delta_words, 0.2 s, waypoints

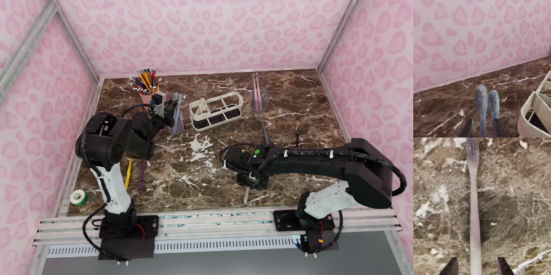R 143 806 314, 7 98 18, 96 -1 -28, 35. L -152 704 611, 49 -1 87, 87 -1 -49, 18. Camera 847, -2 85 53, 100 2 0

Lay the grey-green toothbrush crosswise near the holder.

R left 2 down 13 away 2 tipaway 1 ccw 1 open 1 L right 1 up 1 tipaway 0 open 1
